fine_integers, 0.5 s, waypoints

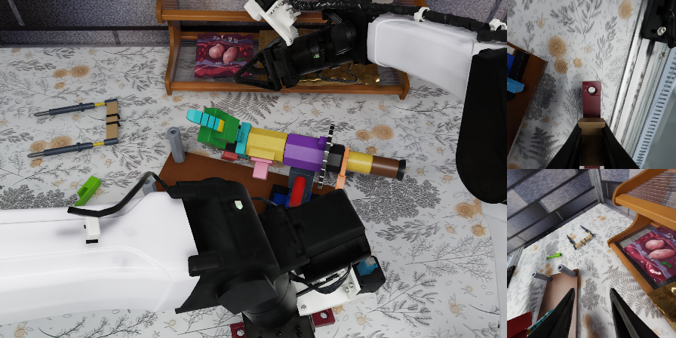R 498 -1 142, 17 86 -48, 87 -36 -34, 49. L 109 -43 95, 3 -26 -97, -98 -19 2, 26. Camera -30 4 590, 59 -2 -81, -2 -100 1
49782,-93,14185,-19233,-10192,-8202,4925,10898,-4304,9508,22791,-18689,2765,2565

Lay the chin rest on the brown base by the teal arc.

49906,-400,13017,-19439,-10226,-8296,4936,14133,-2137,17162,24200,-16508,3548,0
